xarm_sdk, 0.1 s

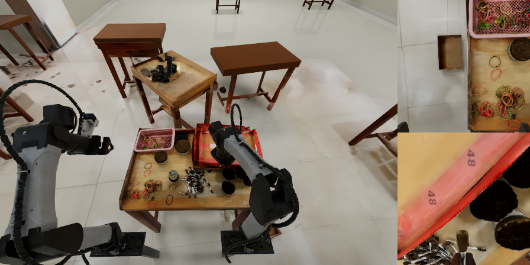R 303 -187 137, 12 -9 -99, -76 -65 -3, 6. L 282 317 304, 47 -1 -88, 0 -100 1, 93. Camera -81 -69 816, 65 -1 -76, -1 -100 0
right.set_servo_cartesian([302.8, -187.1, 137.5, -178.1, -8.5, -49.6])
right.set_gripper_position(53)
left.set_servo_cartesian([281.7, 317.3, 304.0, 179.6, -28.3, 0.0])
left.set_gripper_position(850)

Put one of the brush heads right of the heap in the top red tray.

right.set_servo_cartesian([329.8, -211.3, 141.3, -180.6, -7.5, -39.7])
right.set_gripper_position(3)
